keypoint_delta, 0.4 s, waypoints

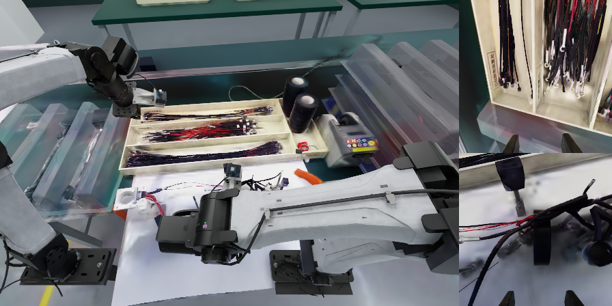R 6 482 181, 10 80 59, 99 -1 -15, 42. L -305 447 492, -5 93 37, 10 38 -92, 37. Camera 607, 0 81 59, 100 0 0

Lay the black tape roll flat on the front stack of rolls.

R501507500497493509506493507 L500500500500502496500498504
